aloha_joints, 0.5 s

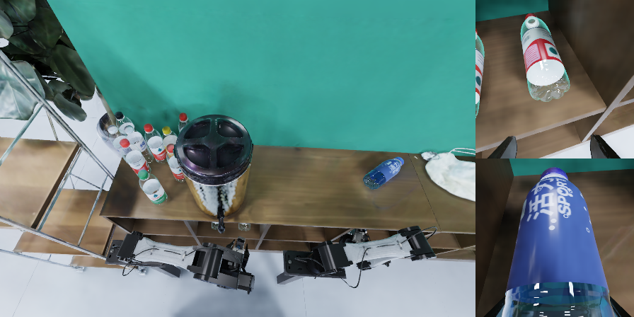R joints -79 174 59 51 -60 -59, 201 -585 50, 89 -6 -45, -7 -100 0, 68. L joints -99 165 69 20 -63 -73, 95 -53 83, 86 -24 -45, -28 -96 -2, 59. Camera -130 -30 1155, 54 1 -84, 5 -100 2
[-1.724, 2.879, 1.197, 0.349, -1.096, -1.281, 0.64, -1.376, 3.036, 1.038, 0.899, -1.039, -1.031, 0.74]

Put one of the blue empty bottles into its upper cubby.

[-1.724, 2.879, 1.197, 0.349, -1.096, -1.281, 0.65, -1.328, 3.078, 1.086, 0.962, -1.019, -0.936, 0.71]
